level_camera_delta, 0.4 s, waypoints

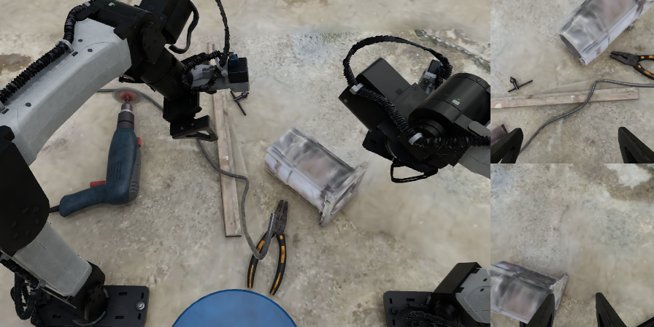R 240 558 335, 26 83 50, 89 0 -46, 39. L -66 584 409, 47 88 5, 5 3 -100, 94. Camera 775, -1 88 47, 100 1 0

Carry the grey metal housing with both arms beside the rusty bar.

R463536488507526494499 L600532503505569494500
